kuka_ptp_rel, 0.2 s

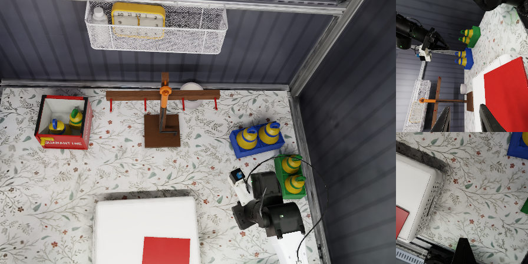R joints 7 65 71 -77 -5 -15, 222 -255 220, 30 15 -94, 42 -91 -1, 0. L joints -113 69 22 35 -62 69, 22 -14 192, 63 -77 -12, -22 -2 -98, 37. Camera 2 -2 1205, 42 -13 -90, -6 -99 12

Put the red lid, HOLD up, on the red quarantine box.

R: PTP_REL {A1 0.00, A2 0.00, A3 0.00, A4 0.00, A5 0.00, A6 0.05}
L: PTP_REL {A1 -2.28, A2 2.98, A3 -1.94, A4 4.34, A5 -1.61, A6 1.17}
L: GRIP(37.7)
